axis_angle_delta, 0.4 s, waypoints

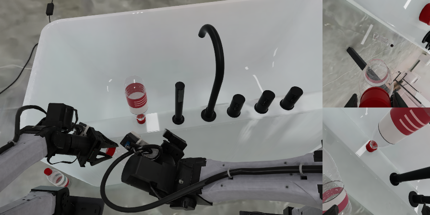R 182 52 701, 79 25 -55, 58 -57 58, 91. L 188 202 628, 24 -65 -72, 62 -47 63, 39. Camera -84 -4 1285, 56 8 -83, 9 -100 -4

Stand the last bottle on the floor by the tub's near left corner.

right position: 2.8 1.8 2.9; rotation: 0.97 0.11 -0.23 15.8; gripper: 9.2
left position: -3.0 15.7 -2.2; rotation: 0.59 -0.46 -0.67 13.8; gripper: 2.8
